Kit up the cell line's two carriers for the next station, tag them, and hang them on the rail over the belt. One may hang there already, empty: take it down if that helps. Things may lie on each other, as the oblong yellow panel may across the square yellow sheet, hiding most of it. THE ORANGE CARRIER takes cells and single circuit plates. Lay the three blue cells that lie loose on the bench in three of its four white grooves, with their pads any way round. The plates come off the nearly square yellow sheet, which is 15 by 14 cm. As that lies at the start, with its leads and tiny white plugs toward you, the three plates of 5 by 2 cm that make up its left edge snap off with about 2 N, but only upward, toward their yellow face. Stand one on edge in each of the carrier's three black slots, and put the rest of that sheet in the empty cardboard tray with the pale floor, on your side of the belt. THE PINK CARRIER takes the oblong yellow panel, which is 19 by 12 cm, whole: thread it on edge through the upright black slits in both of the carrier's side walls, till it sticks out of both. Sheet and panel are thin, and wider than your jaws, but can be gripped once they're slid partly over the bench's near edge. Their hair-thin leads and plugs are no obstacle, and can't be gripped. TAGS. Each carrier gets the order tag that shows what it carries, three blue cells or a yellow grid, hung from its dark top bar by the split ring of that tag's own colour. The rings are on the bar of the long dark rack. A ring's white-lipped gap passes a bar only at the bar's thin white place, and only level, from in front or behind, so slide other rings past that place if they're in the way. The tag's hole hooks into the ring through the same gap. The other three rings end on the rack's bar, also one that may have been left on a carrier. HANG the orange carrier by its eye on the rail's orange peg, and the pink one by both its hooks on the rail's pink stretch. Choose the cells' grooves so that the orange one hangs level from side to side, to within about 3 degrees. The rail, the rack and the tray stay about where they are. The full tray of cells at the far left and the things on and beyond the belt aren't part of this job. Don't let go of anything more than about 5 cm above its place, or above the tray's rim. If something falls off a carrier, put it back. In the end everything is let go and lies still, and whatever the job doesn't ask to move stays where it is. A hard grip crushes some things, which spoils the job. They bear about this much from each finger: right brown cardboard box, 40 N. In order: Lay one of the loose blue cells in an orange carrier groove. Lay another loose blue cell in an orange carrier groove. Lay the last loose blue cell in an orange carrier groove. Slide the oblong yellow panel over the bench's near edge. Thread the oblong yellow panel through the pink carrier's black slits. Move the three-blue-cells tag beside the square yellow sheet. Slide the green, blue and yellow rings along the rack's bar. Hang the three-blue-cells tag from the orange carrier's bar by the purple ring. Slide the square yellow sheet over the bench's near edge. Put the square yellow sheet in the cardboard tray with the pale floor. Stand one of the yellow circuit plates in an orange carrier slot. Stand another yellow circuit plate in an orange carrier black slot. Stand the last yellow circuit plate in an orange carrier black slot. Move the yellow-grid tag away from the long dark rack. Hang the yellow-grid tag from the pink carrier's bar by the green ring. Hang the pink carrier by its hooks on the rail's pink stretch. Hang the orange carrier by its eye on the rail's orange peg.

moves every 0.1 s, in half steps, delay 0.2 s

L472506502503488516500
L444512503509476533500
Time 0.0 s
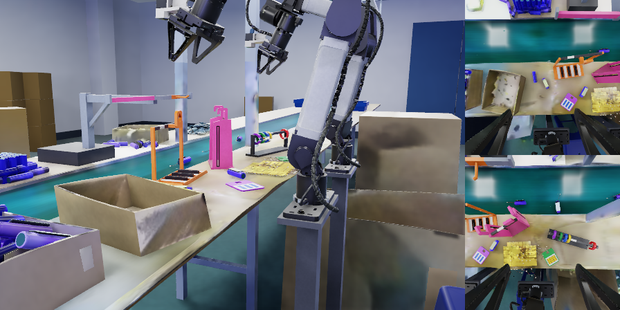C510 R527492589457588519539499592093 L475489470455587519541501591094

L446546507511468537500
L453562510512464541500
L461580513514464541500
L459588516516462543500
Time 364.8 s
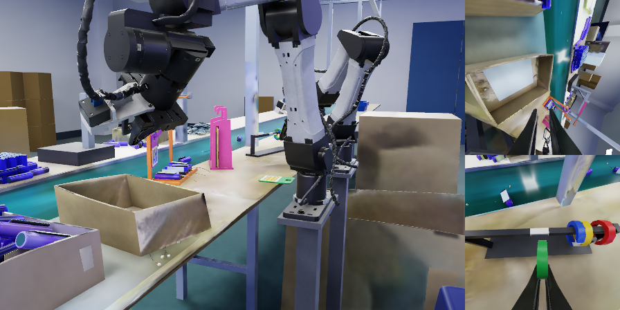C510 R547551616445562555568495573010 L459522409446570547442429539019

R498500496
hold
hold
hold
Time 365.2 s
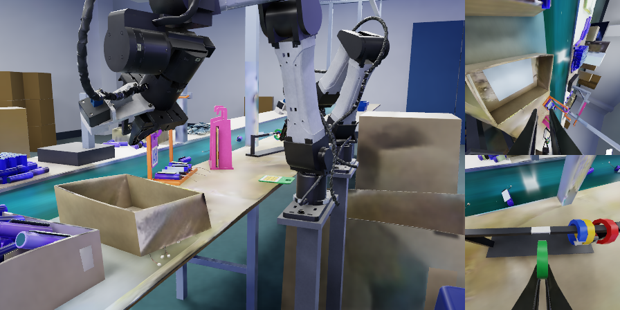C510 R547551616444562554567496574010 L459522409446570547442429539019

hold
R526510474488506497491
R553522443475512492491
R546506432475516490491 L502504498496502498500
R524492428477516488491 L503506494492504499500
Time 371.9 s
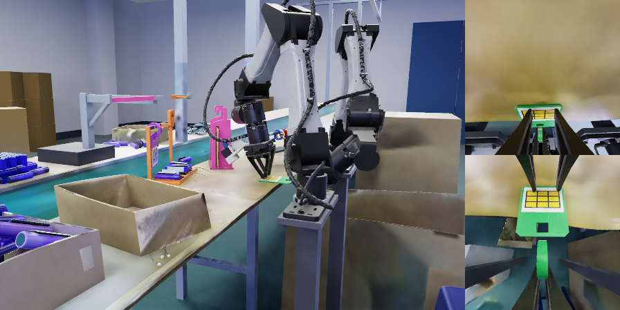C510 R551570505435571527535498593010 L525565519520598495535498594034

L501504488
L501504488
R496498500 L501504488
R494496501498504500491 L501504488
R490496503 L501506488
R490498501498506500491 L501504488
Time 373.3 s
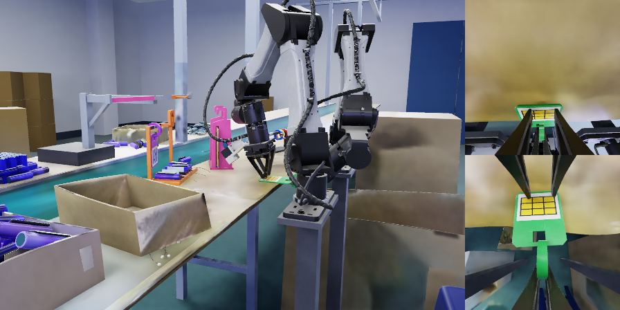C510 R549569507437572529541499591010 L525565519520598495535498594034

R497500494 L501504488
R497500494 L501504488
R500500496 L501504488
L501504488
R500502504 L501504488
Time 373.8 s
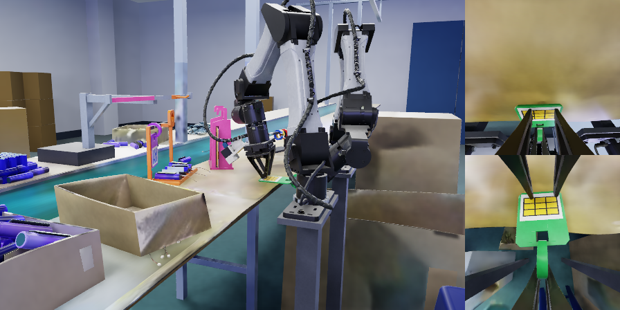C510 R548569505437572528541501591010 L525565519520598495535498594034

R500502504 L501504488
L501504488
L501504488
L501504488
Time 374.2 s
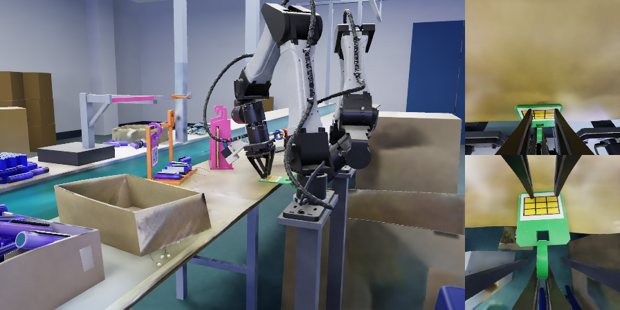C510 R548569506437572529541499591010 L525565519520598495535498594034

L501504488
R496500500 L501504488
R494500503498504500491 L501504488
R490500503 L501504488
R490500503498504500491 L501504488
R490500501498504500491 L501506488
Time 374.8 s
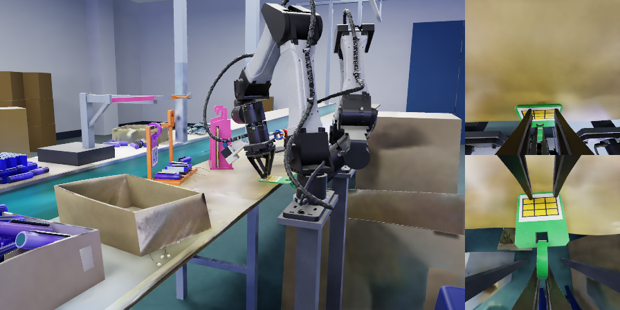C510 R548569506437572530543499590010 L525565519520598495535498594034

R490500499498504500491 L501504488
R492500497 L501504488
R496502496 L501504488
L501504488
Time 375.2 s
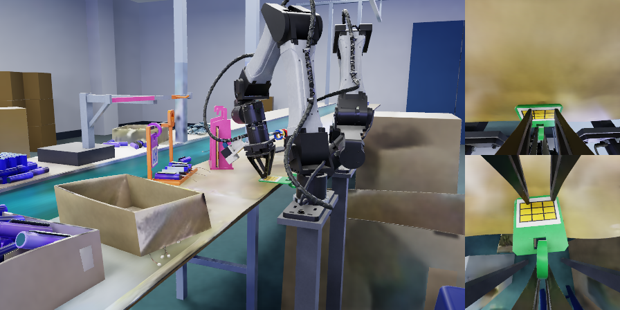C510 R546569507438572532545499589010 L525565519520598495535498594034

L501504488
L501504488
R500500496 L501504488
R500500496 L501504488
L501504488
L501504488
L501504488
L501504488
L501504488
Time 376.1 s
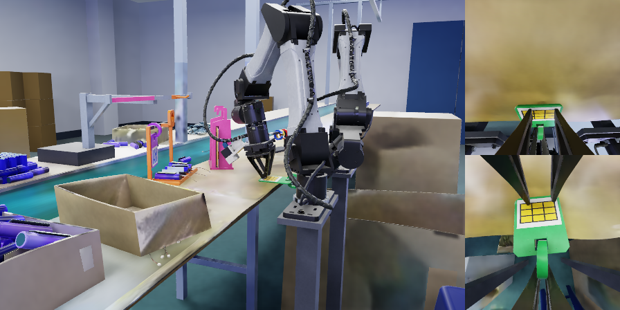C510 R546569507438572532545499589010 L525565519520598495535498594034

L501504488
L501504488
R500494500496500500491 L502486480492504499500
R500488500494500503491 L506466471490506497500
R500482504 L496452450490512497500
R501476510 L485440443498518498500
R499470514500498500491 L459434425508520501500
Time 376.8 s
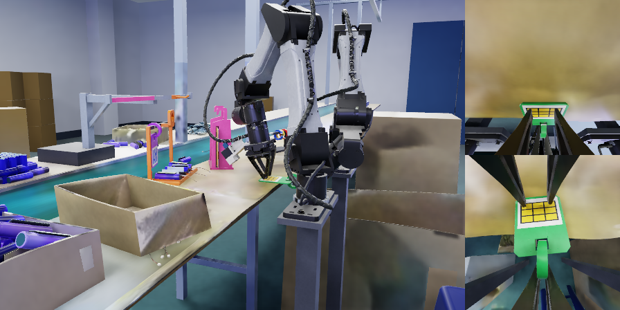C510 R546569506438572531545501589010 L526564514521597488537504593035

R496468520506498499491 L441434403514518503500
R492464523512498497491 L431458382512514505500
R488460523514498497491 L429478374510512505500
R485452517512498499491 L442502383506508503500
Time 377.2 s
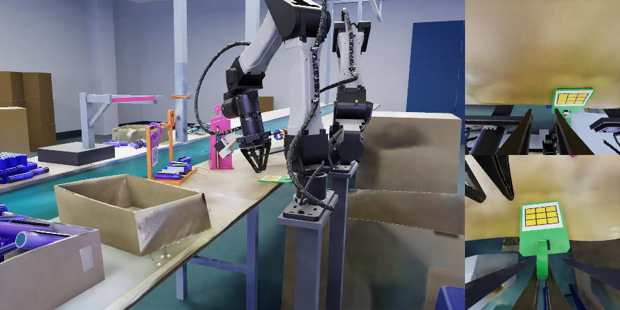C510 R545565507438572530544501590010 L517556499519598490539502592035

R483448516512496499491 L450514392506504501500
R477438516510496499491 L465514423506504501500
R472430519508496499491 L469508448508502503500
R468424519 L473498484511506507500
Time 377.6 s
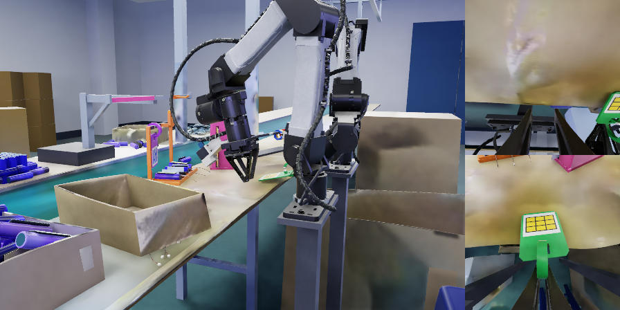C510 R543560508439572532544497590010 L511560477523597488533504594035

R466424521504498502491 L476492504513506509500
R466428523 L481490512513506509500
R466430525504500504491 L483490514511504509500
R471432517501500506491 L483490514511502509500
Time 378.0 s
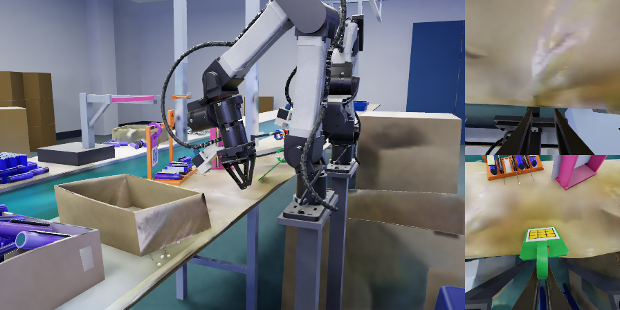C510 R537550510440573532545497589010 L509560474524596488534503594035

R475434508497502508491 L483490514511502509500
R482452504497500508491 L485492513511502507500
R488468505499500506491 L489494511508500505500
R493480509501500506491 L493496509
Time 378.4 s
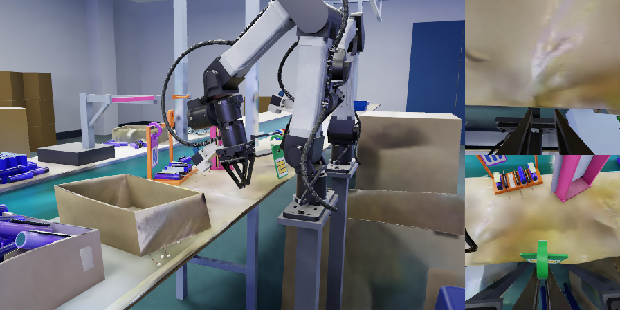C510 R534542510440574531546499589010 L508560474521597490535502593035

R495482508501500506491 L497496508
R495482506501500506491 L497496506
R494482505501500506491 L498498504
R494484505501500506491 L498498502
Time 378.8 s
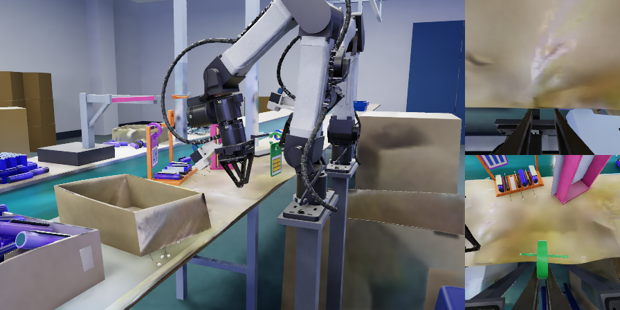C510 R534541511440574532545498589010 L508559475520598492536500593035

R494488503 L496498502
R494492501
R496496498
hold
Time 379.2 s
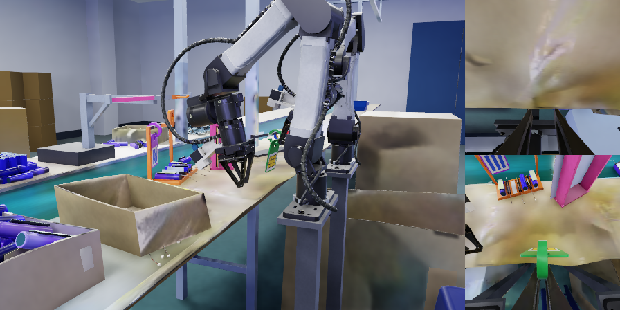C510 R533540511438572532545499589010 L507559475520598493535500594035

hold
hold
hold
hold
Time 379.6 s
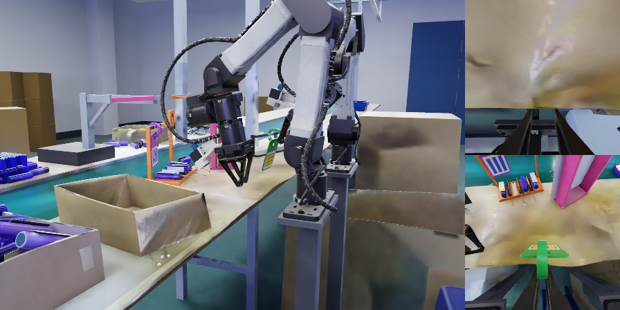C510 R533539511438572532545500589010 L507559475519598493535500594035

hold
hold
hold
hold
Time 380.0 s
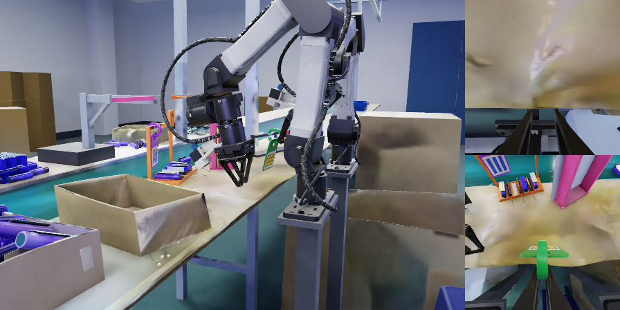C510 R533539511438572532545500589010 L507559475519598493535500594035

hold
hold
hold
hold
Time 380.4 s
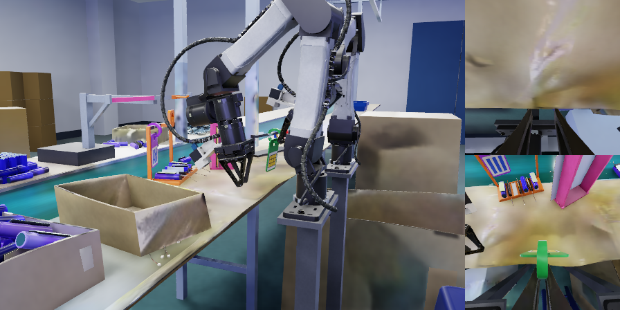C510 R533539511438572532545500589010 L507559475519598493535500594035

hold
hold
hold
hold
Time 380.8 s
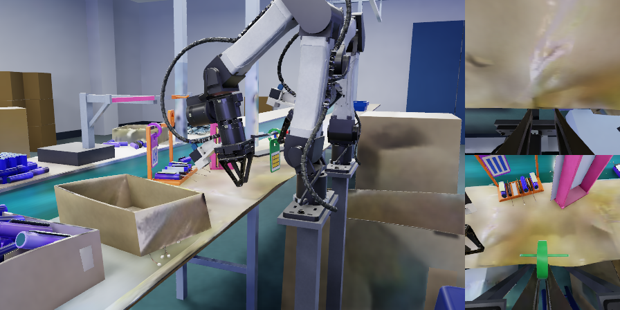C510 R533539511438572532545500589010 L507559475519598493535500594035

hold
hold
hold
hold
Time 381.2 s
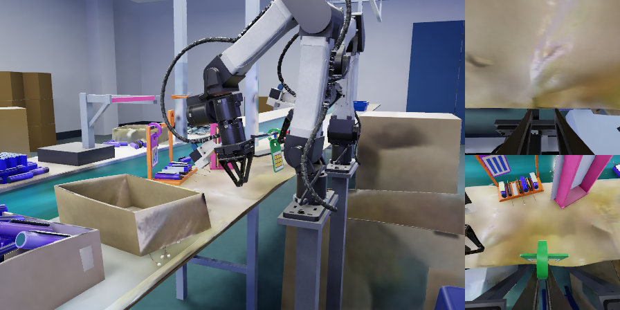C510 R533539511438572532545500589010 L507559475519598493535500594035

hold
hold
hold
hold
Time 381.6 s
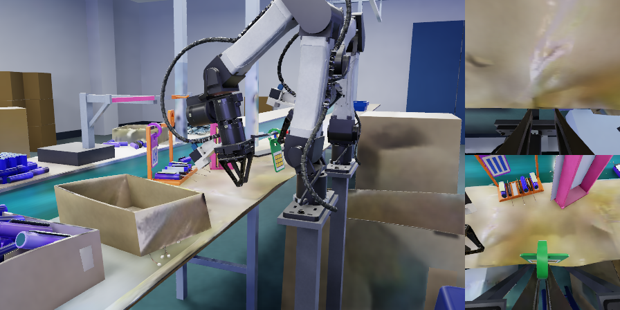C510 R533539511438572532545500589010 L507559475519598493535500594035

hold
hold
hold
hold
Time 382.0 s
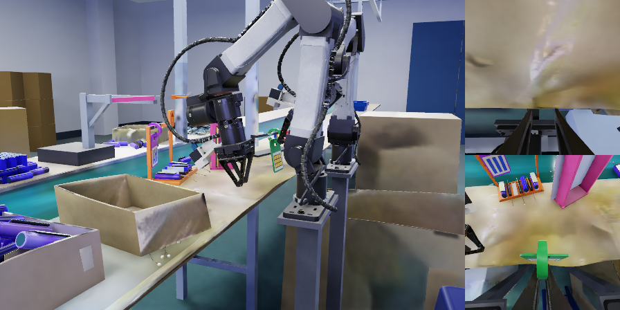C510 R533539511438572532545500589010 L507559475519598493535500594035

hold
hold
hold
hold
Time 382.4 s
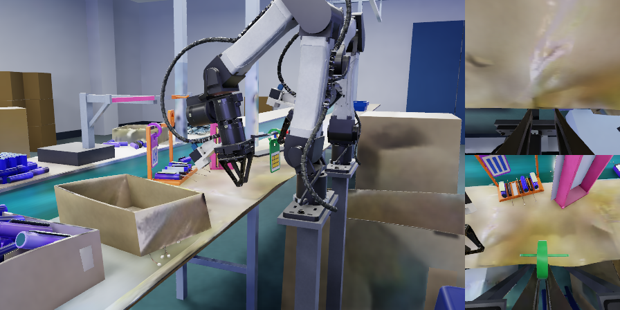C510 R533539511438572532545500589010 L507559475519598493535500594035

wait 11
R491498511504478498491 L503486538526508502500
R480496520508456495491 L507472578554516503500
R476492552507448493491 L503448608579524513500
R476486570504448496491 L501430622594528522500
R476488570502446496491 L501420626599530526500
R479492562502444498491 L505420626601530525500
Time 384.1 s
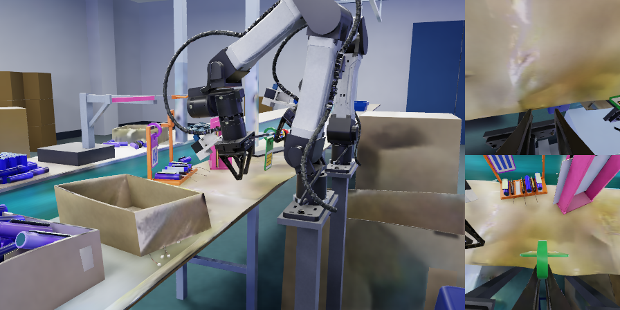C510 R530538520436573523530497595010 L506553487514597520542476587035

R478494550502440500491 L508424620596530524500
R478494542500436502491 L508420616594530524500
R474488544501438506491 L511428601584530523500
R470482545499440510491 L516436587576528521500
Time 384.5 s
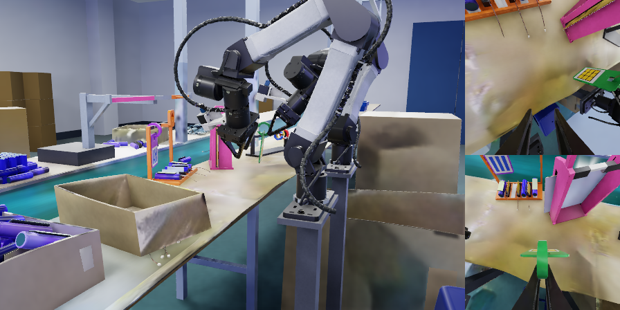C510 R527536536434575511513497599010 L507542502508580559555447565035

R465478555499450514491 L520456567558524515500
R459474564500460518491 L522470548543520510500
R451476557502470518491 L515476533529514508500
R442474547502478518491 L512482523521510506500
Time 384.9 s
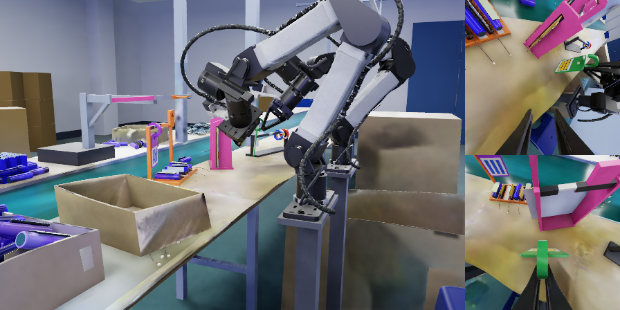C510 R523534555433574505504498600010 L510537511510562578564436542035

R431476518499478516491 L507484515516508505500
R424466503500482518491 L509486513512506505500
R427466488498484518491 L509490511510506503500
R432466484497486516491 L509490509510506503500
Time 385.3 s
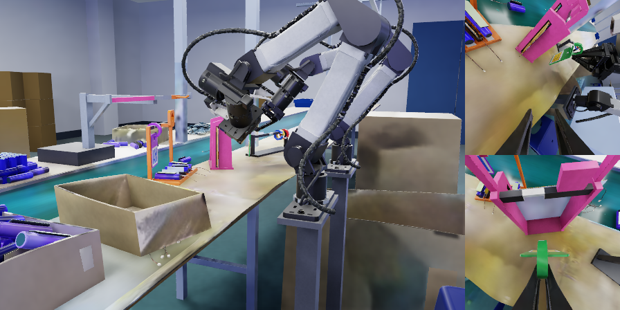C510 R517537560436577501499498600010 L510536512511559580565435539035

R450468484497490516491 L507492507508504503500
R465470485497490516491 L505494506506502503500
R475470486497492516491 L502496504
R477470488497492516491
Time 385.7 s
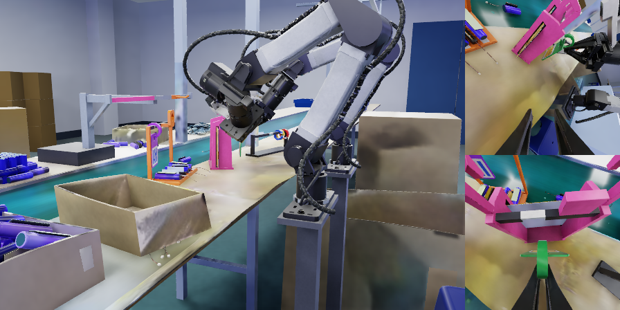C510 R512537560436576500497498600010 L511535513512556582567434535035

R479472488497494516491
R479472488497494516491
R481476490499494514491
R487480491499496510491
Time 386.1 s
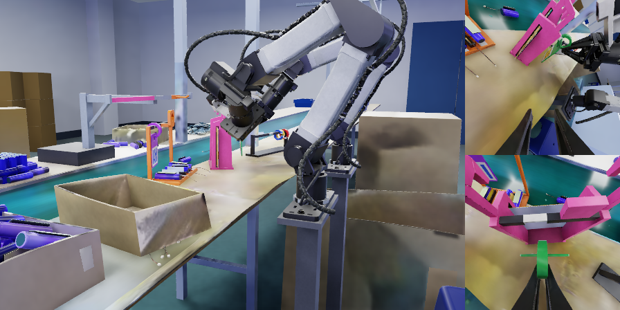C510 R511536560434575499496498600010 L511534514511555583567435534035

R494486495499498506491
R498490498
hold
hold
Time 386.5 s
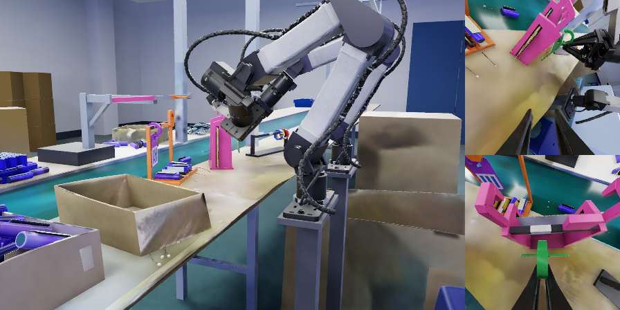C510 R509533559430572497494499600010 L511534514511555583567435534035

hold
R502504502
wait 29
R498500498
R494498499
R492498501
R488494499
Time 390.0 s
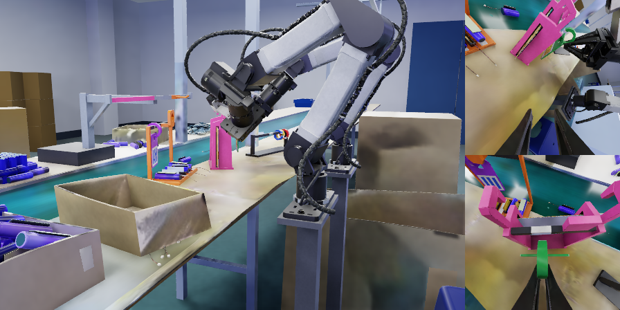C510 R509533559431572497494499600010 L511534513511555583567435535035

R490488499
R490484499
R488482497
R484482497500498504491
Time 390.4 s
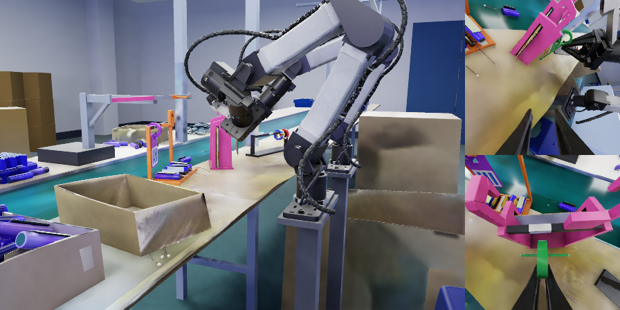C510 R509535559432573497494499600010 L511534513511555583567435535035

R482482498
R484486497
R488490497
R488492495500498502491
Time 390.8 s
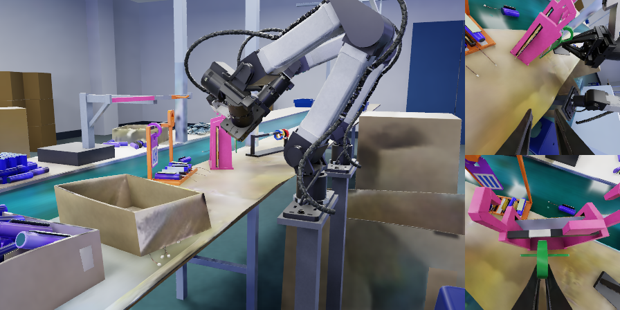C510 R507534559432573497494499600010 L511534513511555583567435535035

R486490497
R484488497500498502491
R488488497
R490488497
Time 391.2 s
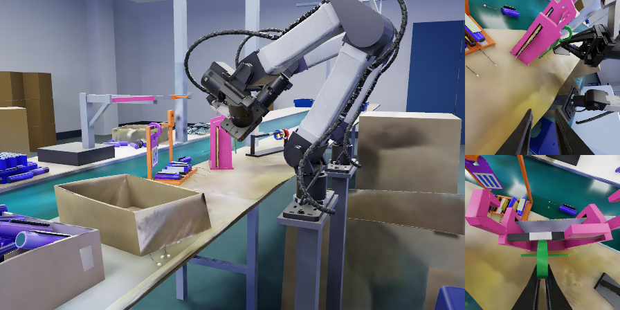C510 R506534559433574496494499600010 L511534513511555583567435535035

R494490497
R494490499
R494490497
R494490497
R494490499
R496492498
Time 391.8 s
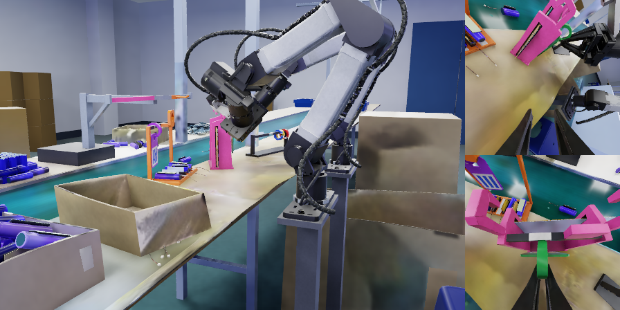C510 R505534559433574496493499600010 L511534513511555583567435535035

R496494498
R498498500
hold
hold
